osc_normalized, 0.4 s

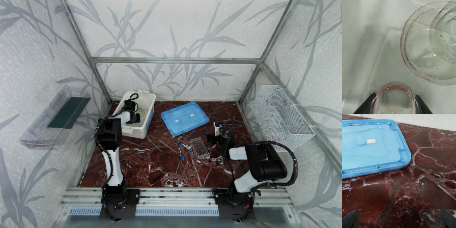R 381 -260 64, 86 16 -48, 21 -98 5, 95. L 511 315 29, 49 8 -87, 14 -99 -1, 47. Camera -144 33 884, 64 0 -77, 0 -100 0

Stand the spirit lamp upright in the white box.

[0.000, 0.000, 0.000, 0.000, 0.000, 0.000, -1.00, 0.002, 0.004, 0.001, 0.001, 0.006, -0.002, -0.38]
